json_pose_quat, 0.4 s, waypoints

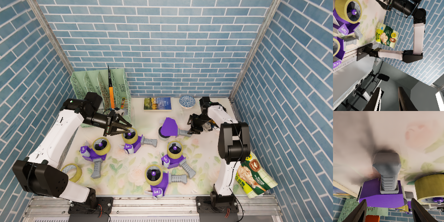R 393 -201 87, 9 46 -88, -100 6 -7, 64. L 237 106 327, -10 -93 -34, 34 -35 87, 26. Camera -124 -48 880, 64 -1 -77, -1 -100 1
{"right": {"position": [0.393, -0.201, 0.087], "rotation": [0.199, -0.670, 0.702, 0.139], "gripper": 0.064}, "left": {"position": [0.237, 0.106, 0.327], "rotation": [0.557, 0.811, 0.113, -0.140], "gripper": 0.026}}

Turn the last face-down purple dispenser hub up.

{"right": {"position": [0.396, -0.168, 0.015], "rotation": [0.197, -0.671, 0.701, 0.140], "gripper": 0.065}, "left": {"rotation": [0.557, 0.811, 0.112, -0.139]}}
